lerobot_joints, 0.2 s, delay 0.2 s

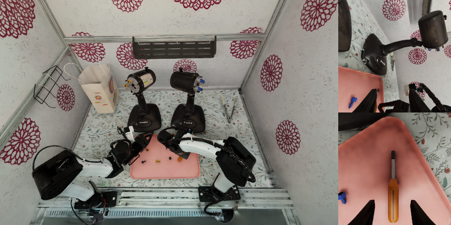R joints 50 89 54 -54 22 84, 213 -145 63, 33 -21 -92, -55 -83 -1, 49. L joints -49 85 18 61 -7 -72, 269 25 155, 74 -67 -9, -15 -30 94, 45. Camera -159 -76 894, 61 0 -79, -5 -100 -3
{"right_j1.pos": 49.8, "right_j2.pos": 88.7, "right_j3.pos": 54.3, "right_j4.pos": -54.4, "right_j5.pos": 21.7, "right_j6.pos": 83.9, "right_grip.pos": 52, "left_j1.pos": -48.9, "left_j2.pos": 85.4, "left_j3.pos": 18.1, "left_j4.pos": 61.2, "left_j5.pos": -7.1, "left_j6.pos": -72.1, "left_grip.pos": 48}

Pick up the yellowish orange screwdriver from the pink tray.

{"right_j1.pos": 54.2, "right_j2.pos": 90.9, "right_j3.pos": 51.4, "right_j4.pos": -50.4, "right_j5.pos": 13.1, "right_j6.pos": 88.0, "right_grip.pos": 51, "left_j1.pos": -48.9, "left_j2.pos": 85.6, "left_j3.pos": 18.1, "left_j4.pos": 61.2, "left_j5.pos": -7.1, "left_j6.pos": -72.1, "left_grip.pos": 49}
